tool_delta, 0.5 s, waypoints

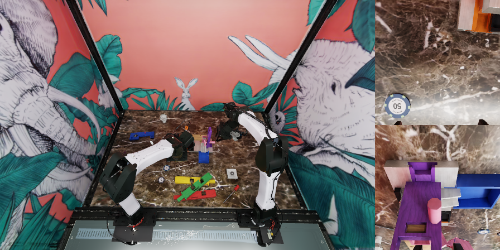R 186 739 523, -39 92 3, -5 1 -100, 26. L -49 775 411, -3 95 31, 100 2 4, 63. Camera 874, 1 77 64, 100 -1 0

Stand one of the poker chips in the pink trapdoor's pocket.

R502501502499500500499 L478453492497474503501
